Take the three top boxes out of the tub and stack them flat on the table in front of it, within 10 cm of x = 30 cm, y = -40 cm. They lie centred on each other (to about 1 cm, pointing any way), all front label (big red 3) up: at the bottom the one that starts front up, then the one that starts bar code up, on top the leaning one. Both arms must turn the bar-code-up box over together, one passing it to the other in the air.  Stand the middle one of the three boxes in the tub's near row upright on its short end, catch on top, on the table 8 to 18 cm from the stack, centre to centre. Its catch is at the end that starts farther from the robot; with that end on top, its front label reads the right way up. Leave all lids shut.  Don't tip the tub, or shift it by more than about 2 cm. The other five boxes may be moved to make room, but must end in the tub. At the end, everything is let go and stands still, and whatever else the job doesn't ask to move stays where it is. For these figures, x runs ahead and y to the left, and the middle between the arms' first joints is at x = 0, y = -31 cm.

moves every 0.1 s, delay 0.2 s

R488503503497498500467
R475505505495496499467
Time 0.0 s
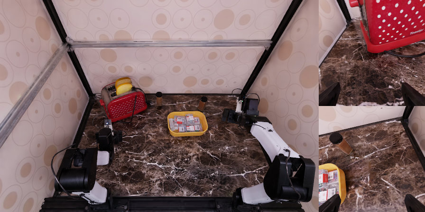C550 R600684384508571570598507482093 L424709376477547585597512520094

R463507508492494499481
R457505511491494498500
R459503511491496498500
R474501507493499498500
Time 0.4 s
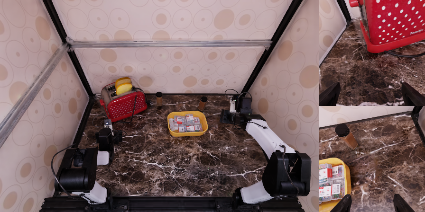C550 R592687385503576565599506488061 L424709376477547585597512520094

R475503504493499498500
R472504505492498498500
R463505508491497498500
R470504506492497498500
